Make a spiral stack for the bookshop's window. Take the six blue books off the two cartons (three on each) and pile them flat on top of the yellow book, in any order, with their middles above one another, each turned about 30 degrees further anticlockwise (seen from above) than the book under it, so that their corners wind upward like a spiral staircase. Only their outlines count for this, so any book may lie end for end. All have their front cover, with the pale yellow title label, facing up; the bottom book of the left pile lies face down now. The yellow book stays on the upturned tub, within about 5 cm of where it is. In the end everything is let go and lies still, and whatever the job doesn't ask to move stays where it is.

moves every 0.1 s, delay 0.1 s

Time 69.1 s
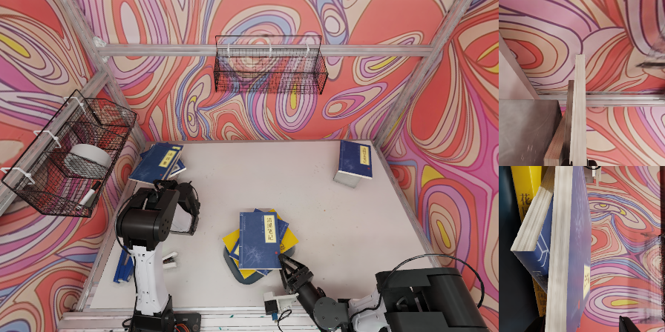C550 R523675304446511583495401511046 L412672373419501559499400500009

R507500491501500500500 L501480498
R509496488 L504472496
R512496487 L506466495
R514495484 L511458491502501500492
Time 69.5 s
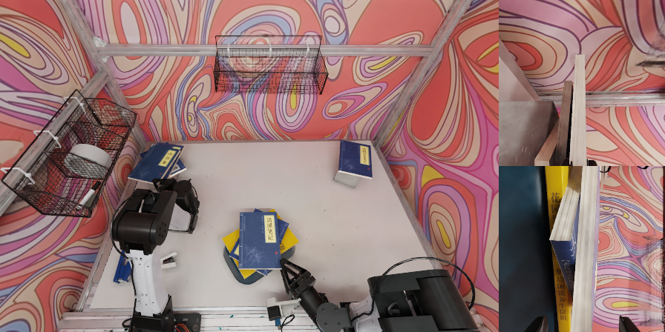C550 R524675300444511582494401509046 L412668373419503559499400504009

R516495483 L514455486502503500492
R514489487499504501500 L521456486503510499492
R512484493499506500500 L524459488504517499492
R516480504499510498500 L527466490503523499492
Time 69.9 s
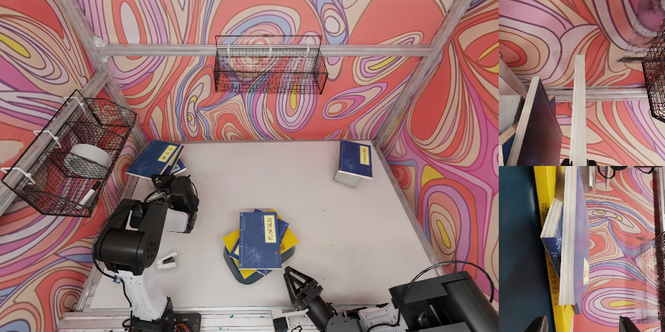C550 R527669295443508582501401511046 L416657369423503564499400504009

R518482512500512495500 L531471491503527499492
R520490519501513491500 L535475491503530499492
R519497525501513489500 L537476491503531499492
R522499532501515488500 L536479492504530499492
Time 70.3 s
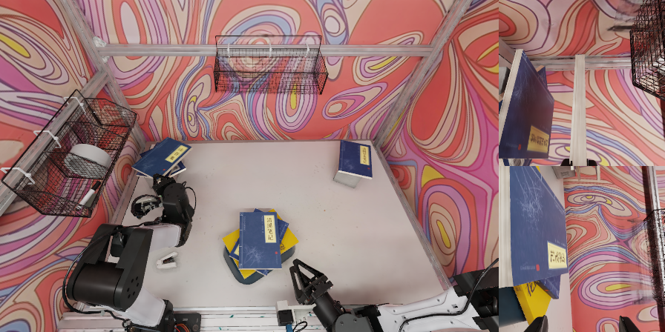C550 R531662298450507586506401512046 L422653366438504579499400505009

R523496535501515490500 L536480492504529499492
R518494527501512493500 L529483494504523499492
R517493526501511494500 L527483494505521499492
R517491528501511494500 L526483493505520499492
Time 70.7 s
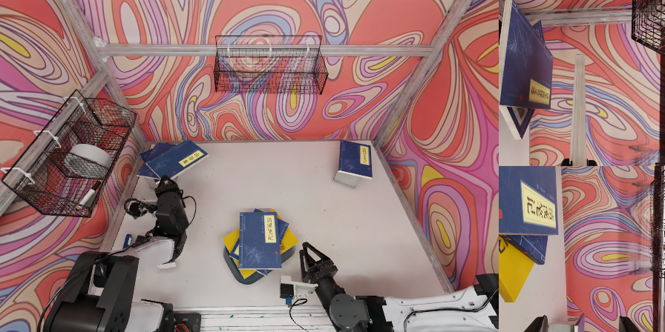C550 R539661310468510594502401511046 L432651363462507592500400507009

R521488533501513495500 L524483491506521499492
R522486534501513496500 L523481490506521499492
R521486533501512496500 L524480490507521499492
R520487532501511497500 L525480491507521499492
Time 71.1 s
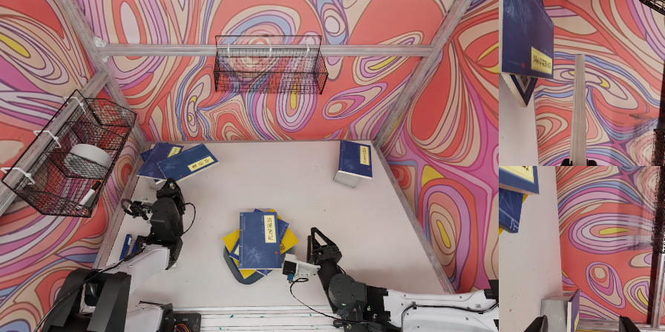C550 R548659320483509598502400510046 L436652361478508597500400508009

R521487532501510497500 L526481490507522499492
R521488533501510498500 L526482490506522499492
R521488532502509498500 L525481489507521499492
R521489532502508499500 L526481489507522499492
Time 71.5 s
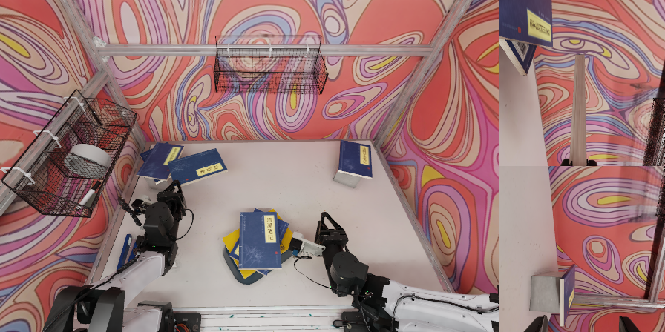C550 R559657332501510600501400510046 L442652358499509600500400509009

R522489531502508500500 L526482488507522499492
R523488532503508500500 L526482488507522499492
R523489531503507500500 L527482487508522499492
R525491531503506500500 L527482487508522499492
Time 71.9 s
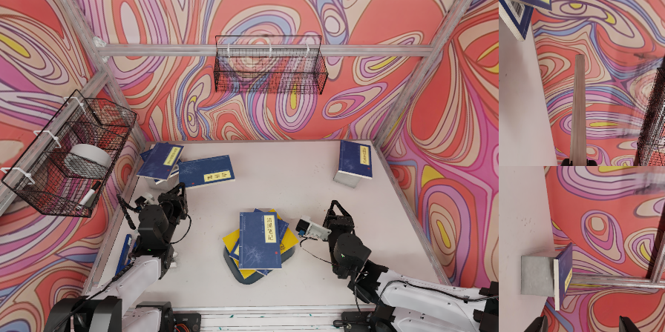C550 R569657342514510599501400510046 L448652356517510598500401510009

R525491531503506500500 L526482486508522500492
R526492531504505500500 L526480486509522500492
R526493530504504500500 L526481485509522500492
R526494529504504500500 L526482485509523500492
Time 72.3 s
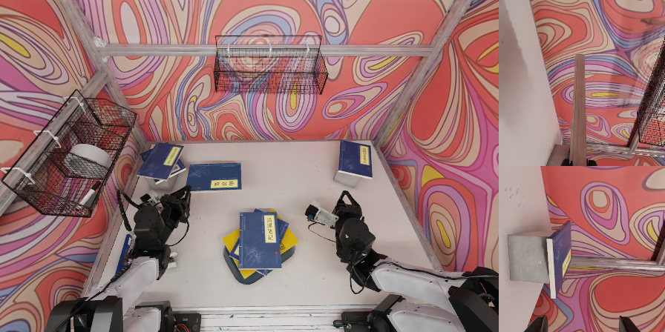C550 R581659351525510596502400510046 L453653354536510593500401511009

R527495529504503500500 L526483485508523500492
R527496529505502500500 L526484485508523500492
R528498528505502499500 L527484486509522500492
R527500527505501499500 L526483486510522500492
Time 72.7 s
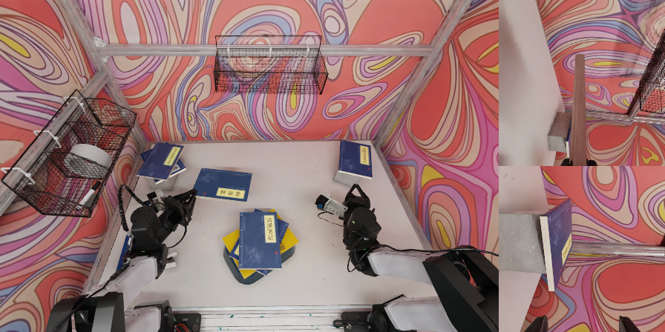C550 R593662359533510594502400509046 L459655350553511584501401512009

R527500527505501499500 L525482487510522500492
R528501527505501499500 L524480487511522501492
R528503526505501499500 L525479486512523501492
R528506526505500498500 L526479486512524501492
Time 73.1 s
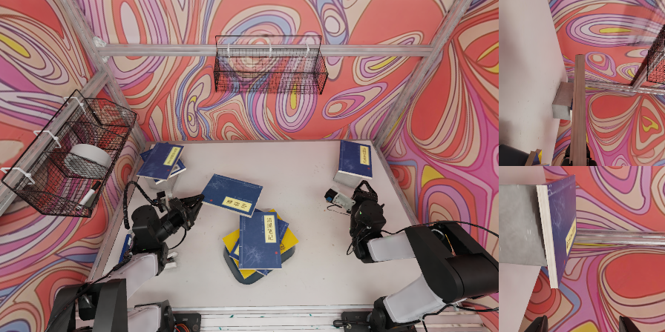C550 R605667366538509592503400508046 L465657347568511572501401513009

R523505522505499498500 L523480487512522500492
R521504520505499498500 L525483486511524500492
R519503519505499498500 L528485483511526500492
R515501516504499498500 L532488481511529500492
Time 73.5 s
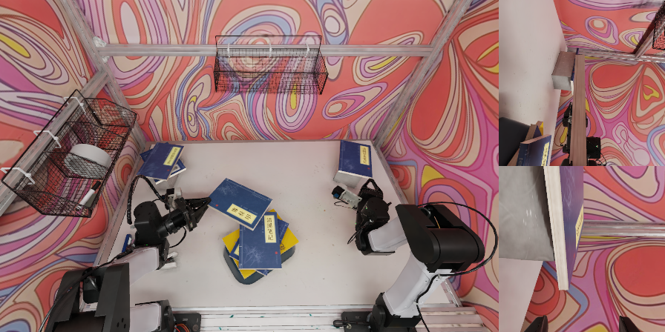C550 R614671371540507591503400506046 L471657344582509557502401512009

R510501512503499498500 L535490478511531500492
R503498507502498498500 L536493477510531500492
R500497506502498498500 L532493478510528500492
R500497504 L524493482509521500492
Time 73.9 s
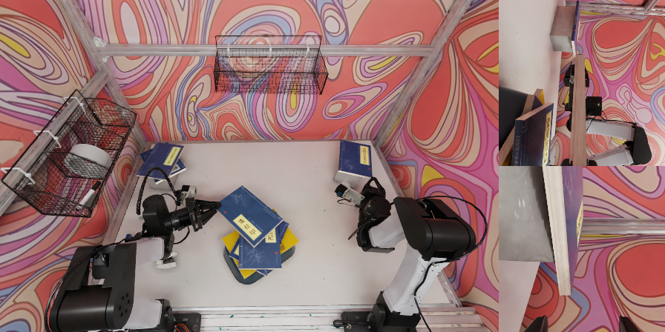C550 R616672373540505592503400505046 L479659340593507536504400509009

R500498504 L519496484506514500492
R501499504 L516498485505508500492
R501500504 L515499487504506499492
R501500503 L513500489504504499492
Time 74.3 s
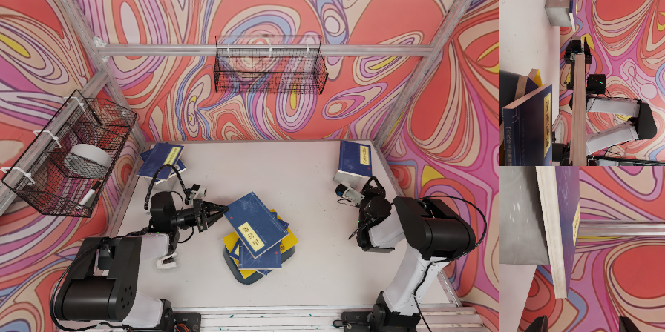C550 R616672374539504592502400503046 L485660336597506524505400505009

L511500491503502499492
L510498492504501499492
L508497494504500500492
L508497495504500499492
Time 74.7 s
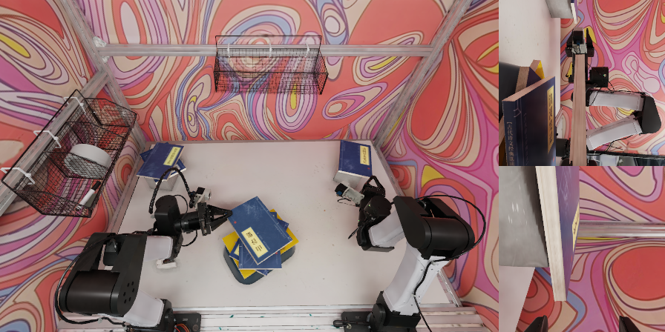C550 R616672374539504592501400504046 L487662334597506522505400505009

L508497496504501499492
L507496496504501499492
L505494497503501499492
L503493497504500499492
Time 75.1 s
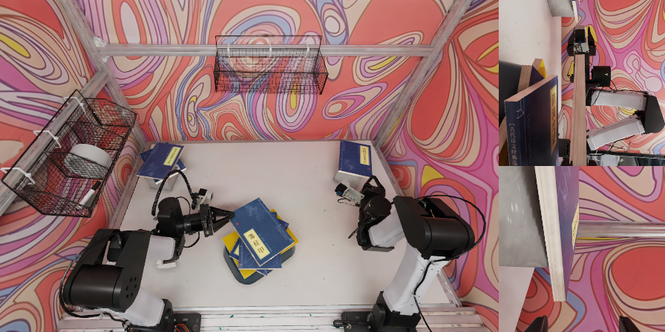C550 R616672375539504592501400504046 L489663334597506522505400504009

L503493497503500499492
L503494497503501499492
L503494497
L503495497
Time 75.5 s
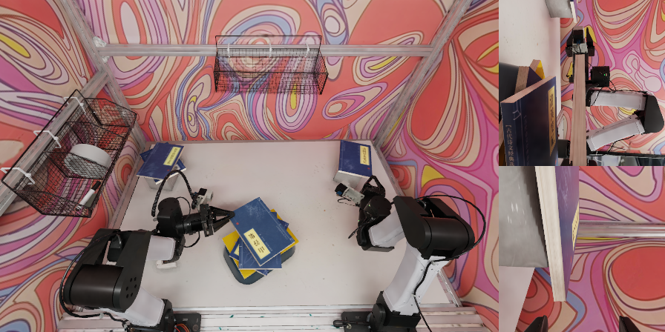C550 R616672375539504592501400504046 L489662334597505522505400503009

L502496497
L501497498
L500497499
L500497500
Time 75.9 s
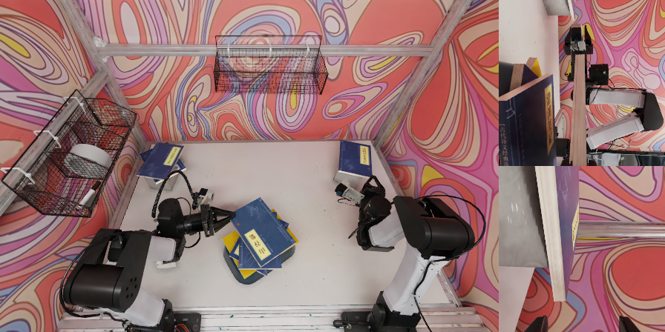C550 R616672375539504592501400504046 L490662333598505521504400502009

L500498500
L500498500
L500498500
hold
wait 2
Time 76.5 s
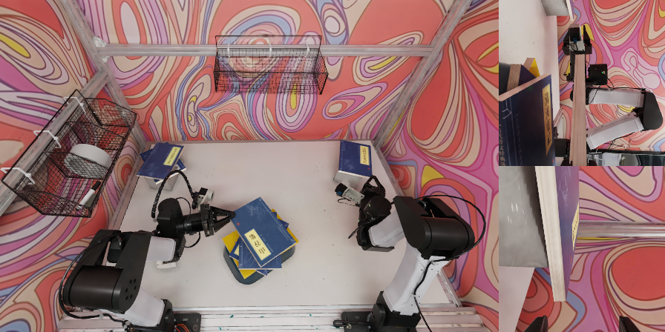C550 R616672375539504592501400504046 L490661333598504522504400501009

hold
L499505500
L498510500499501500492
L498517501500502500492
L499524502499504499492
L500526501500505499492
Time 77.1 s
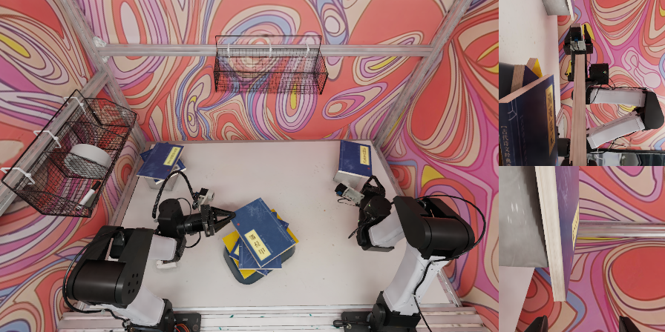C550 R616672375539504592501400504046 L490665333598504520504400502009

L500523501502505499492
L499516499503504499492
L499512498503502499492
L499507498503501499538
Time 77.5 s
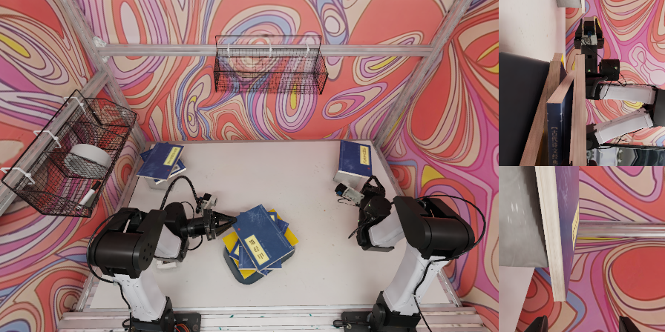C550 R616672375539504592501400504046 L490671333598504517504400503009

L499506498501501499538
L499506498499501500526
L499507498
L499508498
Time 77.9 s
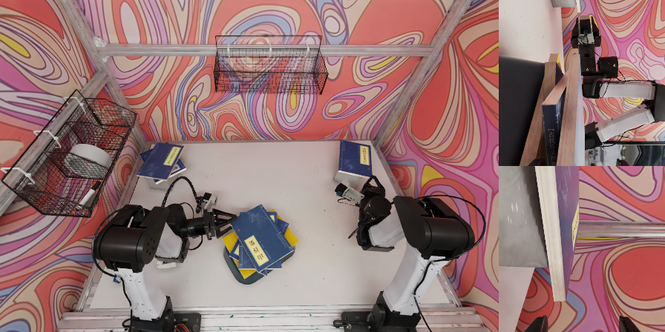C550 R616672375539504592501400504046 L490671333599502516503400499046

L499508498
L496509498496500500500
L493510498495500500500
L490504498498500500500
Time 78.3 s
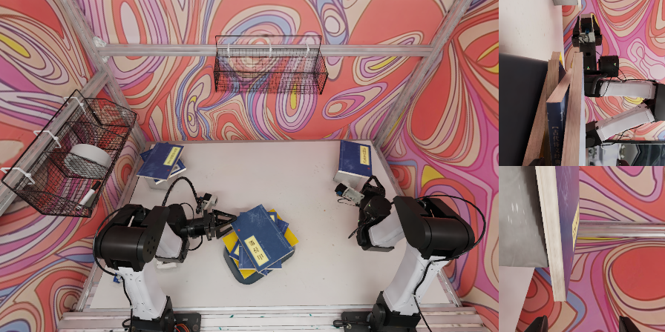C550 R616672375539504592501400504046 L490672333599503516503400502046

L489496497
L487495496
L485495494
L481494495502501501500
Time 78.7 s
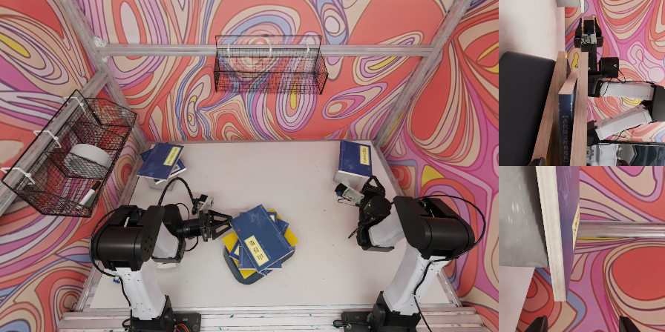C550 R616672375539504592501400504046 L485672333599503517502400502046

L479495495502501501500
L484492507503498502500
L491491520502496502500
L494492533499492503500
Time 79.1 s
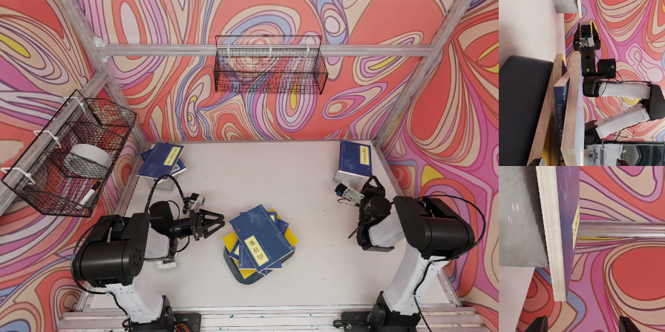C550 R616672375539504592501400504046 L480670333598503519504400500046

L493492541497487504500
L491493547496484506500
L489492549495482506500
L488492547496482506500
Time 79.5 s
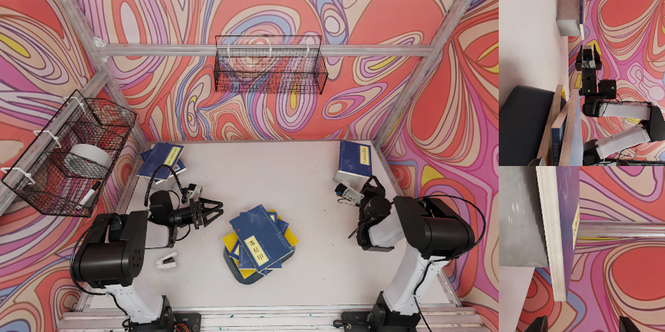C550 R616672375539504592501400504046 L478667347595508530508400502046

L487492546496482506496
L485492547496481506500
L484490549496480505500
L481491549495480505500
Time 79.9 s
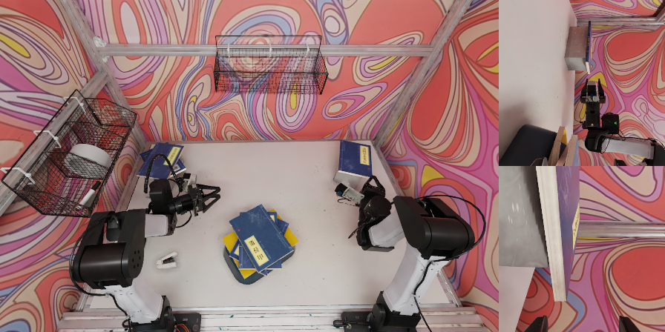C550 R616672375539504592501400504046 L474665360589513544512401505043

L480493548494479505500
L479496547493480505500
L477500546492479504500
L475503546491478504500
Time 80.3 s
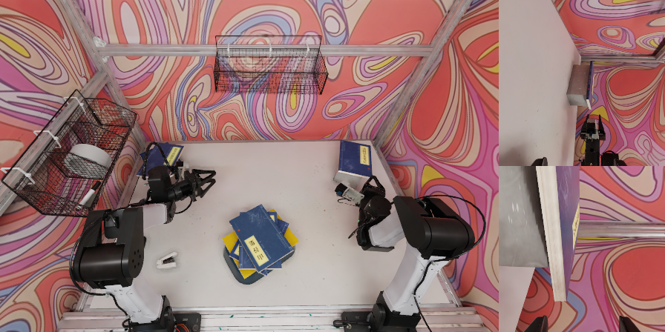C550 R616672375539504592501400504046 L469660374579518559516402510043

L475503542492479504500
L473501543492479504494
L471501543492478504494
L472502540493480504500
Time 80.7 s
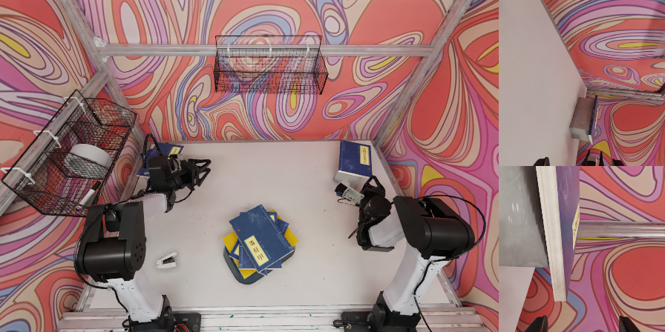C550 R616672375539504592501400504046 L463659387567524570517403518038

L470503539492479504500
L468504539491478504500
L469503535492479503500
L467504535491478503500
